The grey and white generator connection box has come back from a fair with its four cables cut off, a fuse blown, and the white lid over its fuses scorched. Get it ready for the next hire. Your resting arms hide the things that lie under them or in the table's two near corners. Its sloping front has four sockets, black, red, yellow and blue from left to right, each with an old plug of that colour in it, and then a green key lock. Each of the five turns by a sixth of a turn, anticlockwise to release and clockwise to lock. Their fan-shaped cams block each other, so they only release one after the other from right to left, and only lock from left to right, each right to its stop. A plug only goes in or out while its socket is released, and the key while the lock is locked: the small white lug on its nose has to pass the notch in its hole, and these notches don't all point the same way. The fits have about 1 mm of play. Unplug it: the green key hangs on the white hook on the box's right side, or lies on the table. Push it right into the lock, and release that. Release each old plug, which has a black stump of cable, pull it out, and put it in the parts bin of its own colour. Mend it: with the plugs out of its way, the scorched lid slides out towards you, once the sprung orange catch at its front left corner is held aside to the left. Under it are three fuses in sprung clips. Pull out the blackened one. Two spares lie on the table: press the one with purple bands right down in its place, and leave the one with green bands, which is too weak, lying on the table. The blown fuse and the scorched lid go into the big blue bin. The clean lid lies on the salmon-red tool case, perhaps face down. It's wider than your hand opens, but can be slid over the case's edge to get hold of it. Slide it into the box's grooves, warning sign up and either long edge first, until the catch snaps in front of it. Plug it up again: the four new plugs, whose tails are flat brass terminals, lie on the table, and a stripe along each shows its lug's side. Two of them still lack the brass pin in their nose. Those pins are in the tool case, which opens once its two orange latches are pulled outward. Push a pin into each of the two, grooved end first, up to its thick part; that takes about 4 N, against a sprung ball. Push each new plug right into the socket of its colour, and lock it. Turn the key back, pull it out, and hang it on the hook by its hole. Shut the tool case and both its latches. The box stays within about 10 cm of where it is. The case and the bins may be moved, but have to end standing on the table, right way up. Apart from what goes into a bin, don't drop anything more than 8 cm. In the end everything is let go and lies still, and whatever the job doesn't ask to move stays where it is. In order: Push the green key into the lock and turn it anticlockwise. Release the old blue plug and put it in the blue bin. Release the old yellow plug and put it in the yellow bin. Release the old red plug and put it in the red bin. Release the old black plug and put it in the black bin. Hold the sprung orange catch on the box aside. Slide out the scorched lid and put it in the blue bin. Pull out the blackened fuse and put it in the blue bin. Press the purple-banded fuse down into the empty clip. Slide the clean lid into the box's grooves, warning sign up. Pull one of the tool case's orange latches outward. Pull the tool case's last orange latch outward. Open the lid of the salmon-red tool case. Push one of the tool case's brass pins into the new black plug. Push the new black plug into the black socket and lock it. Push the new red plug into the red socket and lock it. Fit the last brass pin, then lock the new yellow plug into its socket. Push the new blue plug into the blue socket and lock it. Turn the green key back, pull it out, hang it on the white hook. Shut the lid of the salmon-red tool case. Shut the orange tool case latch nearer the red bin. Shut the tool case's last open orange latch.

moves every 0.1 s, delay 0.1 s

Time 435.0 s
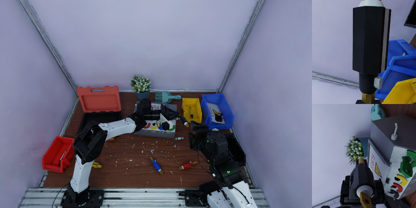C550 R541652346476538589494591459065 L532661370600506507497594467011

R494505503500497501500 L501504505
R494506502499497501500 L502503505
R494507502499497501500 L502503505
R494506501499497501500 L501502504
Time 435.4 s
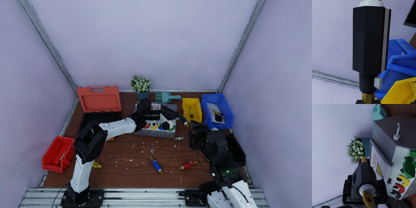C550 R541652347476538590494591460065 L532662370600506507497594465011

R495503501499497501500 L500498502
R496501500 L500494501
L501494500
L501496499
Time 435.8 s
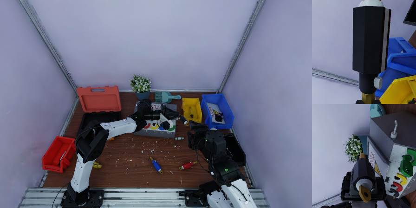C550 R540654347474539589494591459065 L532662372600506508498593464011

L500498499
L500501499
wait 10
R500501502502499499500
R499502505503498498500
R498503507505497497500
